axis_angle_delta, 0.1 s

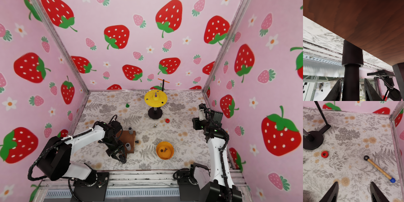R 290 -348 207, 75 6 -66, 9 -100 1, 52. L 105 133 84, -43 -39 -81, 68 -73 0, 37. Camera -126 -56 898, 64 0 -77, -1 -100 -1

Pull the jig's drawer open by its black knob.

right rotation: 0.08 0.96 0.25 0.1; gripper: 5.2
left position: 0.0 0.1 0.2; rotation: 0.75 0.17 0.64 0.4; gripper: 3.8
